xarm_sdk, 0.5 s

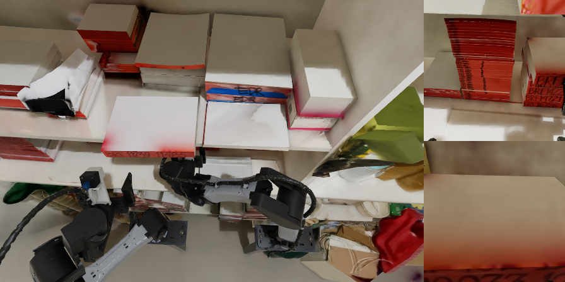R 284 127 187, 99 0 -14, 1 -100 5, 77. L 95 306 312, 96 9 -28, 9 -100 0, 82. Camera -96 39 887, 48 1 -87, 5 -100 1
right.set_servo_cartesian([284.4, 127.2, 186.5, 159.8, -81.1, 20.6])
right.set_gripper_position(704)
left.set_servo_cartesian([95.2, 305.6, 311.5, 179.7, -73.7, 5.7])
left.set_gripper_position(748)

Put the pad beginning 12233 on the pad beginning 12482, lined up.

right.set_servo_cartesian([332.3, 126.1, 186.7, 172.9, -81.6, 7.0])
right.set_gripper_position(714)
left.set_servo_cartesian([95.2, 305.6, 311.6, 179.4, -73.7, 5.9])
left.set_gripper_position(752)
